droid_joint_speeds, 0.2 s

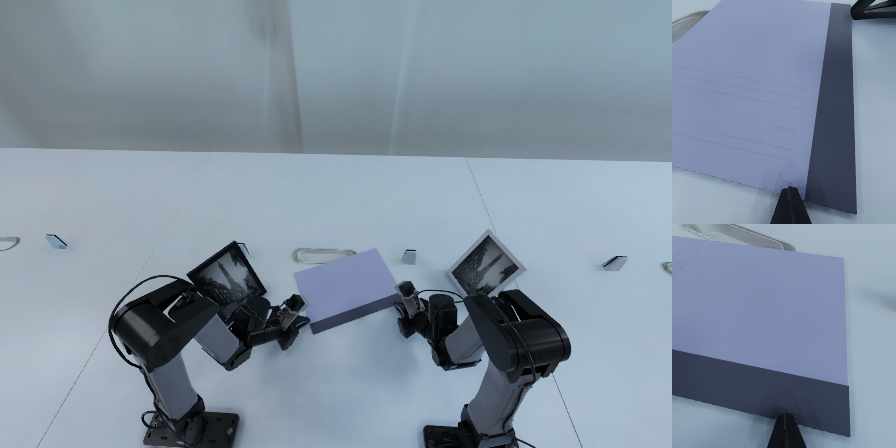R joints 12 104 17 55 -19 -15, 330 -179 13, 71 49 -51, 58 -81 3, 0. L joints -30 103 16 55 21 11, 269 87 13, 49 -71 -51, -81 -58 2, 0. Camera -105 -30 828, 68 5 -73, 5 -100 -1

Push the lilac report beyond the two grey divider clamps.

[0.26, 0.22, 0.36, -0.07, 0.63, 0.39, 1.00, -0.02, 0.06, 0.09, 0.01, -0.14, -0.11, 1.00]
